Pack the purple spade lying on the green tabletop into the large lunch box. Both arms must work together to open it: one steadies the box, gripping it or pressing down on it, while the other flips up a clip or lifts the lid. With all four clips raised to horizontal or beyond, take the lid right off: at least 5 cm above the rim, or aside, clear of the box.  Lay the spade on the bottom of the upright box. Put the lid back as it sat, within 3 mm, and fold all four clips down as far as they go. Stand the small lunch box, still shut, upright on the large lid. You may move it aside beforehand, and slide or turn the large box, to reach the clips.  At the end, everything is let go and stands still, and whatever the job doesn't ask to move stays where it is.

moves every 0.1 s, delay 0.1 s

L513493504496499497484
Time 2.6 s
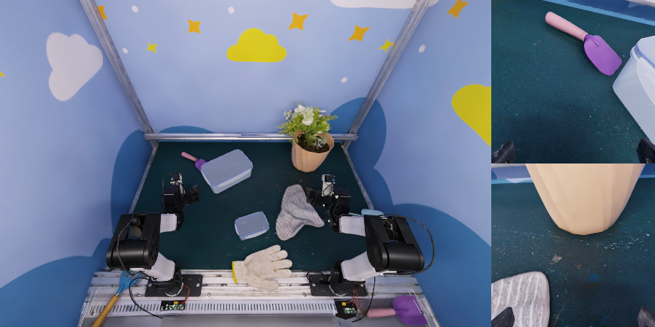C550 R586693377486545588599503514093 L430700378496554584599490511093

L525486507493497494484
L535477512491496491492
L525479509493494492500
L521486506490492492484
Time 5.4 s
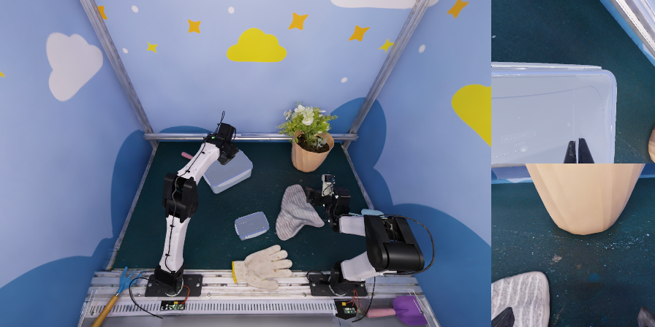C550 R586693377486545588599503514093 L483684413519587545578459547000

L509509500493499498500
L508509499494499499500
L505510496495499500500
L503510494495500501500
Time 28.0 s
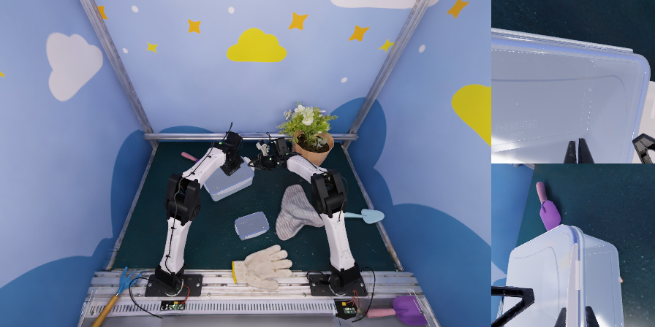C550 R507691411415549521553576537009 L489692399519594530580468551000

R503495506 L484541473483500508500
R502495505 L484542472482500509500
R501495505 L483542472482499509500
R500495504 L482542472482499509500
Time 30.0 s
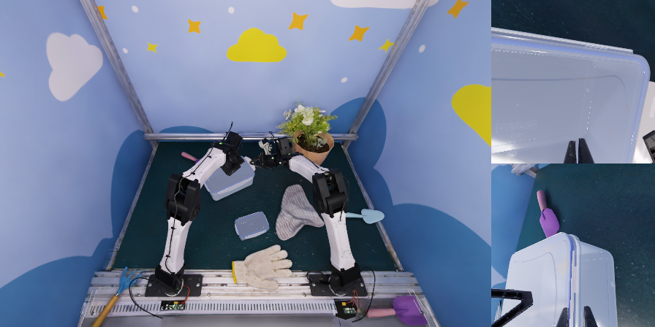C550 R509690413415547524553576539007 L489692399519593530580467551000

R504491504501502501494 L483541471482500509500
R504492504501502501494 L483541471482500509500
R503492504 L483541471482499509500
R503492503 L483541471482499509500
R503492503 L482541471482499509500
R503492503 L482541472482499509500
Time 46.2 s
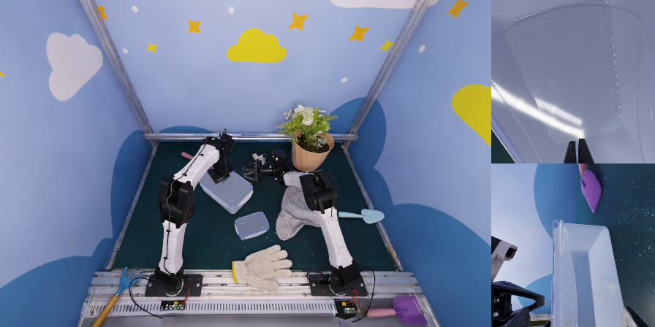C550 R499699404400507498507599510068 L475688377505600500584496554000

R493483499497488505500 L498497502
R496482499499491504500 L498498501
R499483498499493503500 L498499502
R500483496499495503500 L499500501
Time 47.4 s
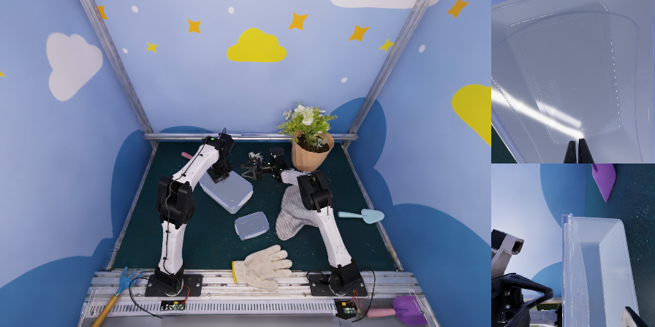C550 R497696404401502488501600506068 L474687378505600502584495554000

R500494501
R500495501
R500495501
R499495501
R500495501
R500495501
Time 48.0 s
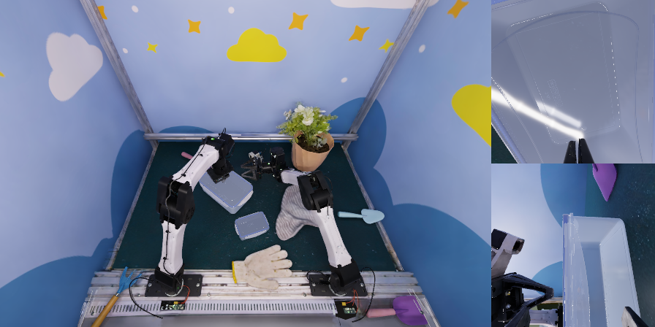C550 R497696404401502488501600506068 L474687378505600502584495554000

R500496501
R499496501
R500496501
R500496501
R500496501
R500497501
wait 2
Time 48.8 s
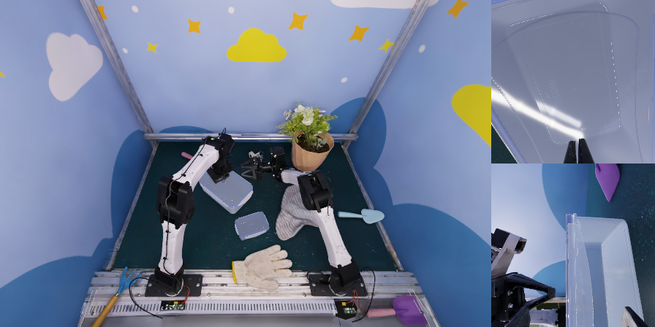C550 R497695404401501488500600507068 L474687378505600502584495554000

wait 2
R495501496 L499501495
R490501493500499500500 L498503490
R487502489 L498506490
R484504485498498501500 L498505494
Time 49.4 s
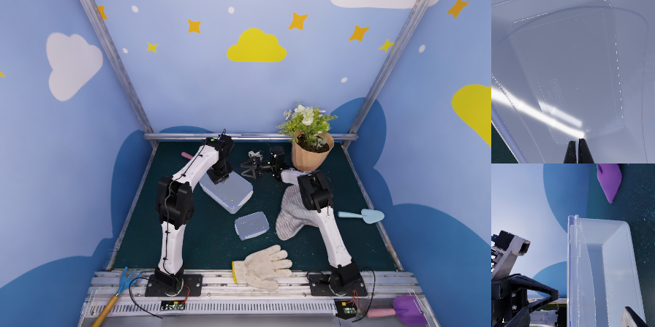C550 R495694404401501488500600509068 L473689376504600500584497554000

R483506482 L500505500
R485508480 L501507501
R488510482 L498514495497499501500
R490508485 L496520489493499502500
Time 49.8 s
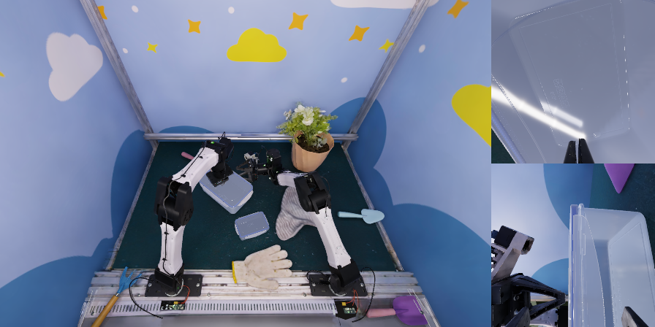C550 R490695399401500485499600508068 L473691375504600500584496554000

R494506491499500500495 L493530482488499504500
R498506494499500499495 L491541475483499506500
R499507495 L492540476484500506500
R499506494 L492539477484500506500
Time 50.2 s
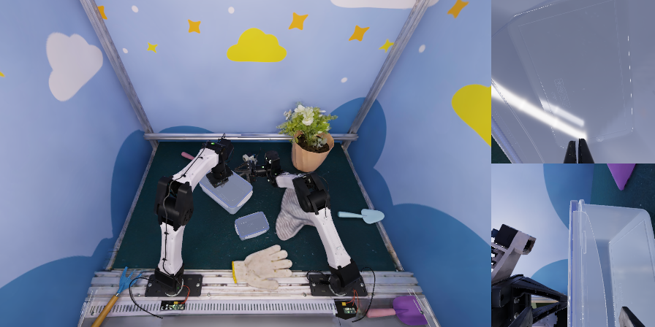C550 R489694398401500486498600509064 L473692375504600499584497554000

R499505494 L492539477484499506500
R499501494498500499494 L491539478484499506500
R499499494498499499494 L491539478484499506500
R499489495503499501493 L492539477484499506500
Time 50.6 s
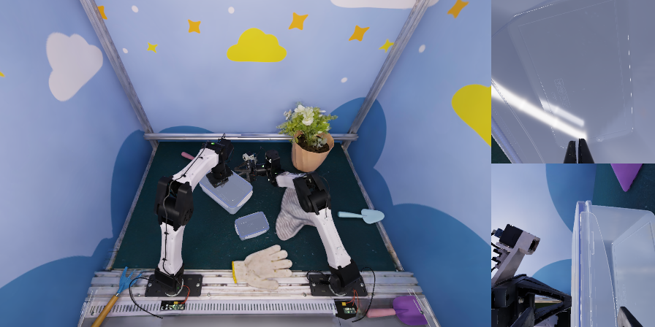C550 R489693398401500487499600509059 L473692375504600499584497554000

R498476495508498504495 L492539477484500506500
R498465495513497506493 L492539478484499506500
R498454495517496508495 L491539478484499506500
R500454498517497508500 L492539478485499506500
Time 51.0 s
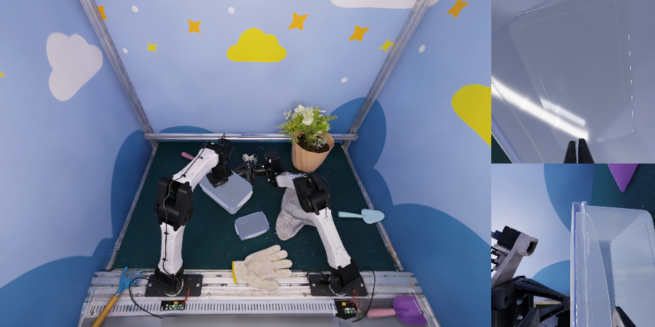C550 R489693398401500487499600509051 L473692375503600499584498554000

R502454501517498507500 L493540479485499505500
R503455503516498507500 L493540479485499505500
R503456503516498507500 L493540479485499505500
R502457502515497507500 L493540479485499505500
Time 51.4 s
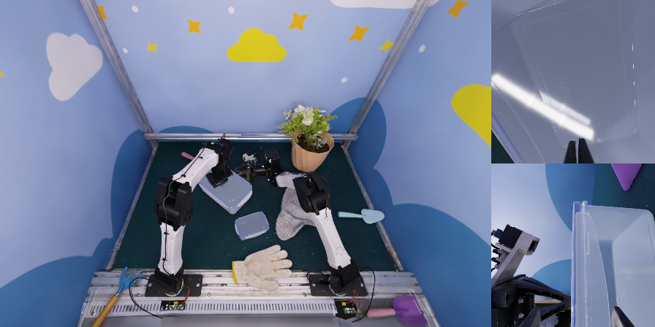C550 R489692398401500486498600510051 L473692374503600499584498554000

R503457502515497506500 L493540479485500505500
R503458503514497506500 L493541480485499505500
R504460504512497505500 L494541480485499505500
R506460505511498505500 L494541480485500505500
R507460506510498504500 L494541480485500505500
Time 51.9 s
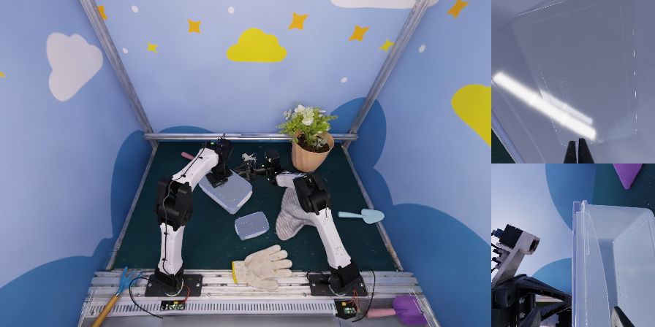C550 R489692398401500485499600508051 L473692374503600499584498554000

R508462507507499503500 L494541480485499505500
R508463507503500501500 L494541480485499505500
R512462511502500501500 L494541480485499505500
R516462515502500501500 L493541480485499505500
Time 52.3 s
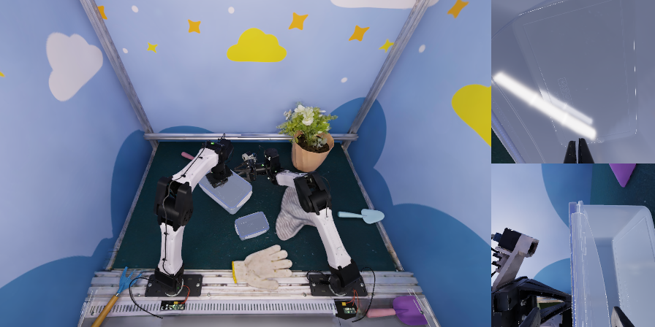C550 R489692398401502486502600503051 L473692374503600499584498554000

R517464518510498498500 L493541481485499505500
R517467516518496494500 L493541480485499505500
R512477508521494490500 L493540480485500505500
R509496497519493486500 L493539478485500506500
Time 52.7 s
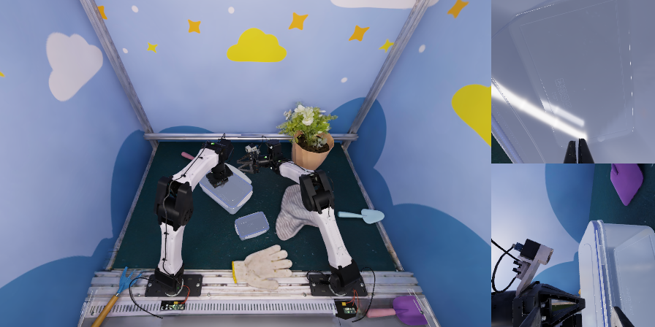C550 R492679407401508487505598519051 L473692375503600499584498554000

R507523489513495482500 L493539478485500506500
R506547485508496479500 L492539478484499506500
R504567484504497476500 L492539479485499506500
R503573485503497475500 L492539479485499506500
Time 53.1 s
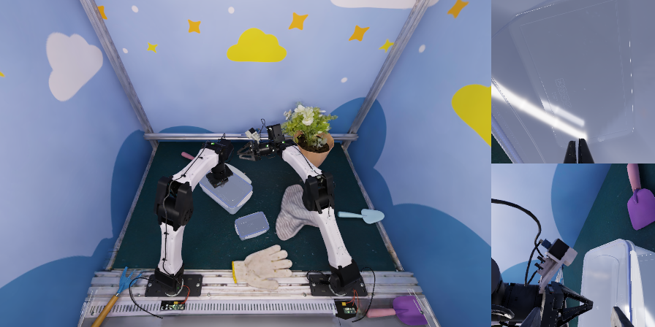C550 R494671407403523489516588544051 L473692375503600499584498554000

R500566484504496476500 L492539478485499506500
R498556484507495477500 L492539478485499506500
R498549484503496483500 L492539478485499506500
R499548485499497487500 L492539478485499506500
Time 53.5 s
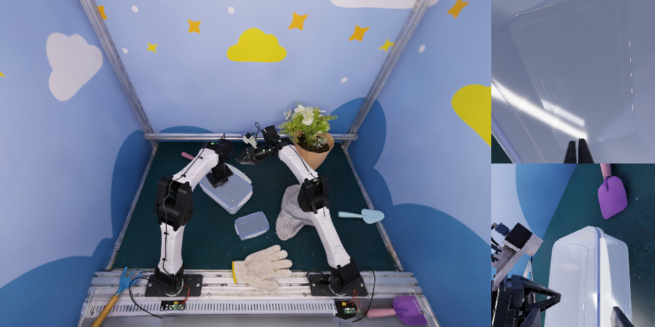C550 R492678404410542491530578555051 L473692375503600499584498554000

R500546486494499491500 L492539479485499506500
R499531489496499495500 L492539478485499506500
R497516491 L492539478485499506500
R496505494500499500487 L492539478485499506500
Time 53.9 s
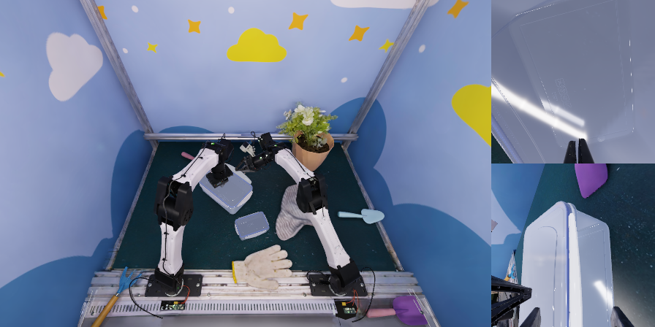C550 R492690402413549488536578552051 L473692375503600499584498554000

R496502494500499500487 L492539479485499506500
R497505495498499500493 L492539478485499506500
R498508493497499499500 L492539478485499506500
R499510493496499499500 L492539478485499506500
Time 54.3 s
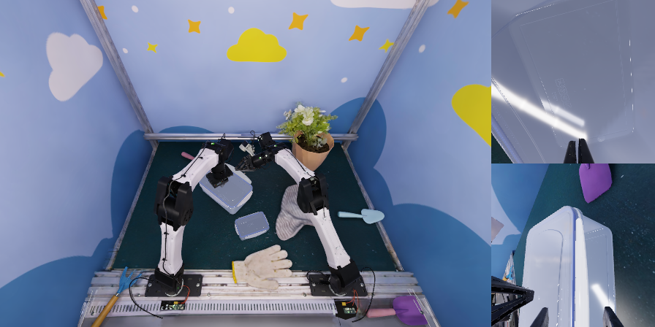C550 R491688402413548490535576554038 L473692375503600499584498554000

R499510493496499499500 L492539478485499506500
R500507494496499499494 L492539478485499506500
R502504497497499499494 L492539478485499506500
R502502498497500500464 L492539478485499506500
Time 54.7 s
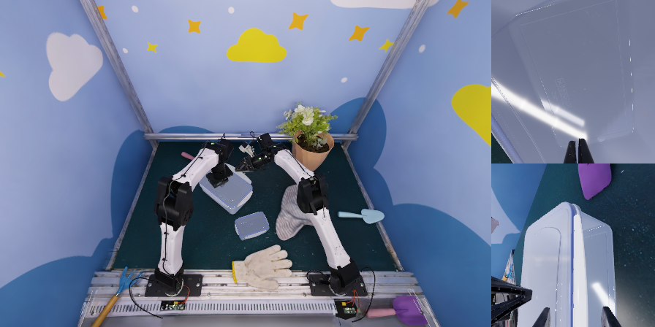C550 R491689401413548488536577553033 L473692375503600499584498554000

R502502499498500500467 L492539479485499506500
R501503499498499500488 L492539478485499506500
R501503499 L492539478485499506500
R501503499 L492539479485499506500
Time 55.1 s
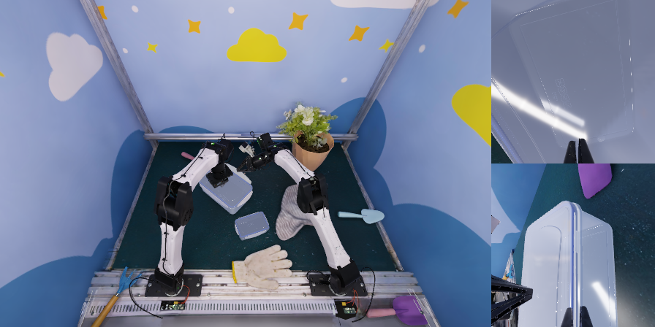C550 R491689401414549489536576554001 L473692375503600499584498554000

R501503499 L492539478485499506500
R501503499497500501499 L492539478484499506500
R501503498497500501499 L492539478484499506500
R500503498497500501499 L492539478484500506500
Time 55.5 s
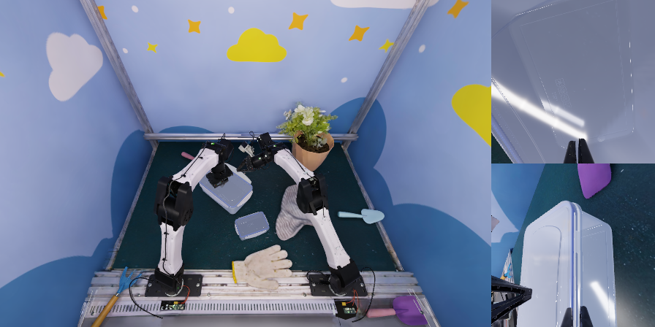C550 R491689401414550489536576554001 L473692375503600499584498554000

R500503498497500501499 L492539478484500506500
R499503497497499501499 L492539478484500506500
R499503497497499501499 L492539478485500506500
R499503497497499501499 L492539478484499506500
R500503498 L492539478484499506500
R500503499 L492539478484500506500
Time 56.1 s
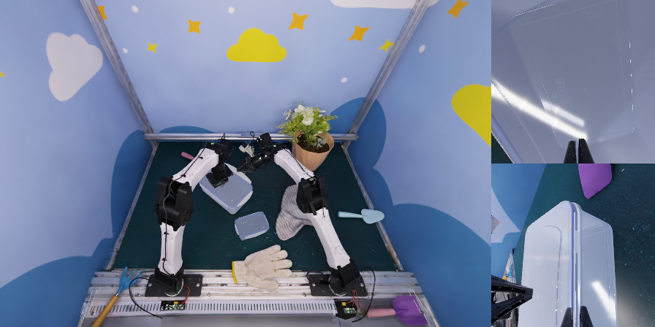C550 R491689401413548488535577553001 L473692375503600499584498554000

R500502499 L492539478484500506500
L492539478484500506500
L492539478484499506500
L492539478484499506500
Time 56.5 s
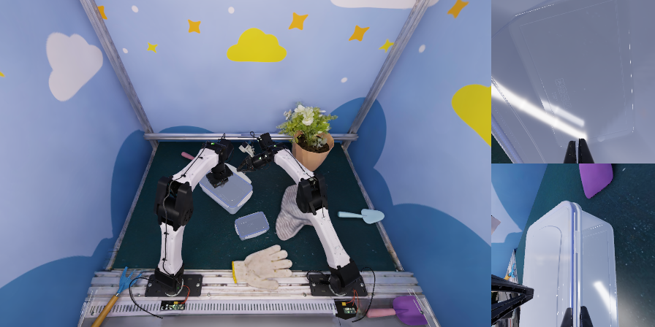C550 R491689401413548487535578553001 L473692375503600499584498554000

L492539478484500506500
L492539478485500506500
L492539478485500506500
L492539478484500506500
L492539478484500506500
L492539478484500506500
L492539478484499506500
R501506500 L495527485489499504500
R501511500 L497515492494500502500
R501511500 L500504499499500500500
R501511499 L503493506504500498500
R501512499 L503480505504500498500
R501512499 L502468504503500498500
R505512497502509497499 L501470503
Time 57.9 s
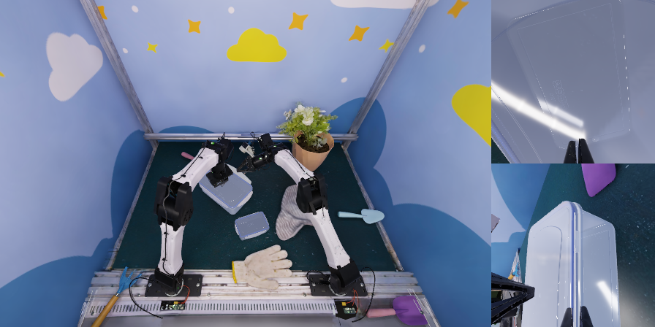C550 R491689400412545486533580551001 L474688377505600503584495554000

R508512494502517497499 L499483497
R510509493504524496499 L497498492497500501500
R507509502505529495499 L497501492496500501500
R506509506505533495499 L497501494
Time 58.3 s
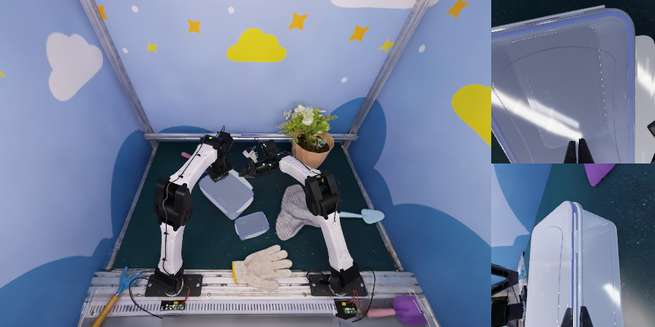C550 R494689392410543495537582545001 L474684377505600504584494554000

R508509507504535495499 L498501496
R509509506503537495499 L498500497
R511509506503537495499 L498500499
R512509504502538495499
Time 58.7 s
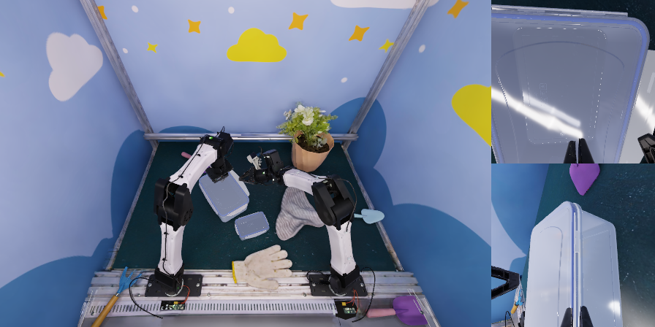C550 R495689386412544518547581535001 L474684376505600503584495554000

R513509503502539495499
R513509501501539496499 L498500500
R514509499500539496499 L498500500
R515510498499539497499 L497500500
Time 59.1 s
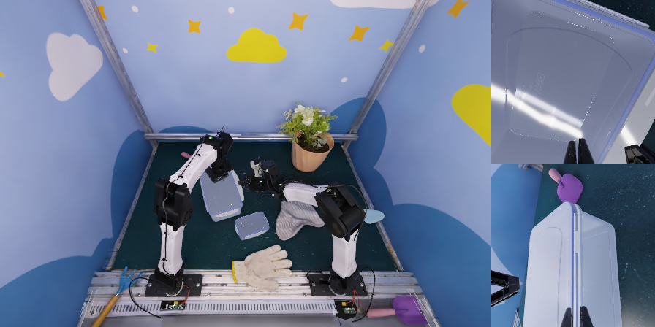C550 R495689381420544541555580522001 L473684376505600502584495554000

R517510496499539497499
R517510495499539497499
R518510493498539497499 L499500500
R518510492498539497499
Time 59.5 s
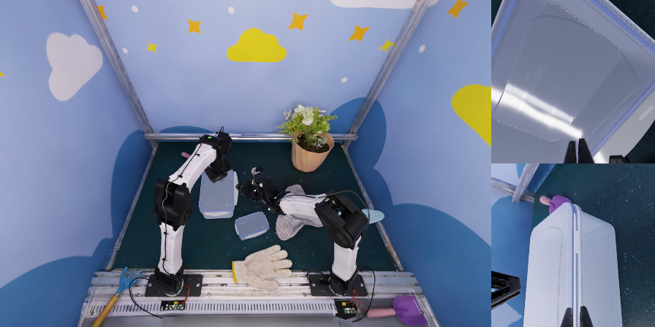C550 R493689375434544561559580506001 L473684376505600502584495554000

R518510491498539497499
R518510490498539497499 L499500500
R517509490499539497499
R515509491499539498499 L499500500
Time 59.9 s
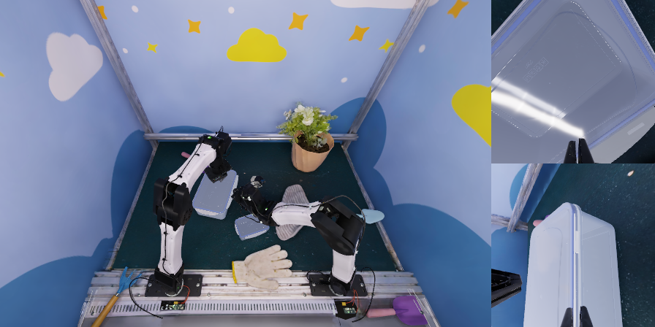C550 R491689368454544577559580489001 L472684376505600502584495554000

R513511492499539498499 L498500500
R512510492499539498499
R512510490499538498499 L498500500
R515509491500532498499
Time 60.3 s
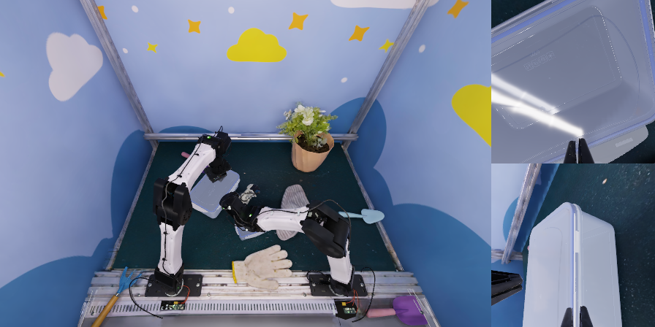C550 R487689364479545587552580472001 L472684377505600502584495554000

R518510492500526498499 L498500500
R521510495500518498499
R519510499500513498499 L498500500
R517505500500509498517
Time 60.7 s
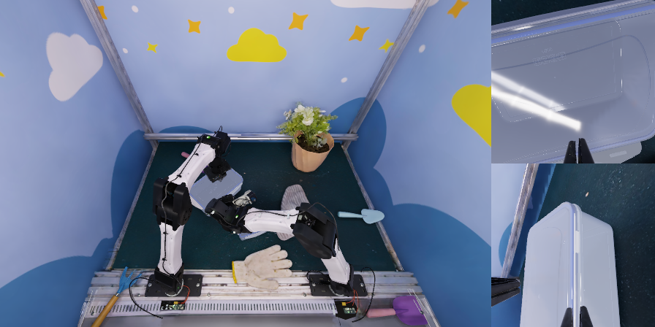C550 R488689361494545589547580463001 L472684377505600502584495554000

R513501500500507498517 L498500499
R510499499501505498530
R506494499503504500519
R505488493504504501516
